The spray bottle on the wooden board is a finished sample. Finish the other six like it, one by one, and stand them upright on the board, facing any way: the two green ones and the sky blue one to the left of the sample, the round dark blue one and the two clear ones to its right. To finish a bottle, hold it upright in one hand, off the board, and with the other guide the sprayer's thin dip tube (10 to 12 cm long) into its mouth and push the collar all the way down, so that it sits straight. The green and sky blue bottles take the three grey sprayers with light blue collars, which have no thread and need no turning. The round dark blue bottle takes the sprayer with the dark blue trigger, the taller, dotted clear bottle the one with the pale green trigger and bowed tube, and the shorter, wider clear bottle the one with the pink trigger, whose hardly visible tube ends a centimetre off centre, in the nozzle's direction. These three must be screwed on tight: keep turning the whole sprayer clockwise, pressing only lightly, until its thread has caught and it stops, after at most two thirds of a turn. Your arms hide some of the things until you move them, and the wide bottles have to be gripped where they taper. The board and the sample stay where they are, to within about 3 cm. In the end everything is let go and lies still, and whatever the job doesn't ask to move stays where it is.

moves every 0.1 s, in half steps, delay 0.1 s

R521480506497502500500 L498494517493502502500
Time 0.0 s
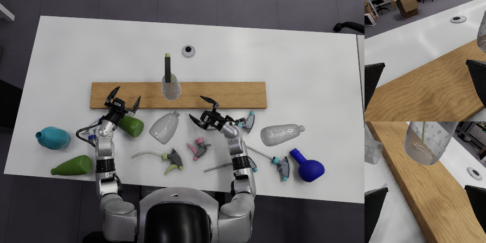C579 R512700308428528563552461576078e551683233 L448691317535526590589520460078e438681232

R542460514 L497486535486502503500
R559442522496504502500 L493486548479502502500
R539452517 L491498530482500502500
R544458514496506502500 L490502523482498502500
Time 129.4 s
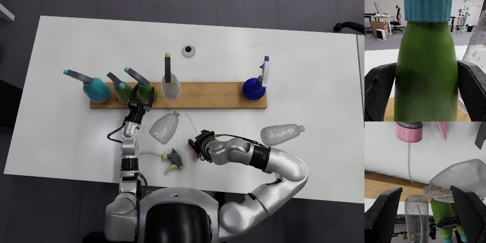C579 R510690276467587537415490449049e567639248 L464686321525498597597497474051e454687232

R513522483488506489500 L517502499
R515522484488508489500 L517504499
R512520484490506490500 L517504499
R509516487493504493500 L515504498
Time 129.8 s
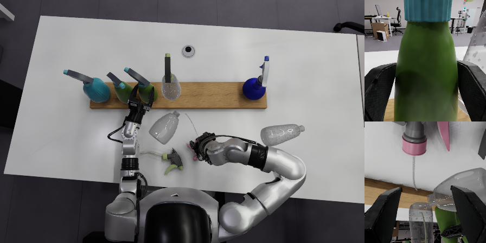C579 R512692275473590535412492452049e567640249 L464686322525497597597498475051e454687232

R507512490494502495500 L515504498
R504510490494500497500 L515504498
R502508489 L515504498
R503508491 L515504498
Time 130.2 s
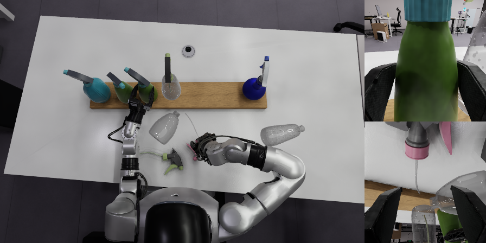C579 R513693275475591534412494454049e567640249 L464686322525497597597498475051e454687232

R503508491 L510504498
R504508493 L507504498
R501506496 L506504500
R500504497 L504504498
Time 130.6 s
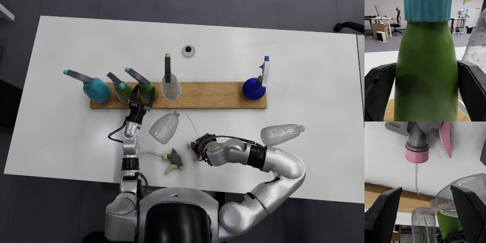C579 R513693274476591533412493454049e567640249 L465686322526497597597498474051e455687232

L503502500
hold
hold
hold
R514514488492508488500 L500502500500498500517
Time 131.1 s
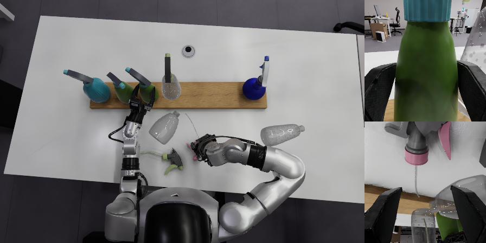C579 R513694274476592532412493454049e566640249 L465686322526497596596498474051e455687232

R529526478486516476500 L500502500500498500517
R523522481488514481500 L494498480500498500514
R514510491493508490500 L482480464
R506500500 L479468440506500500500
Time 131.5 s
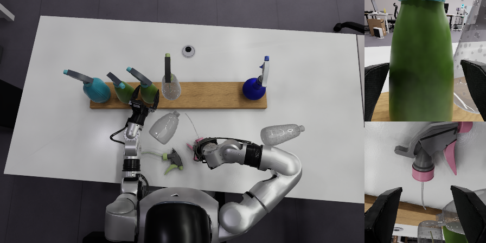C579 R516697271486595528409499459049e565641251 L466689319527500596596497473066e455687229

L482460431506504503500
L488462445507506501500
L504464460499518504500
L517470467492528509500
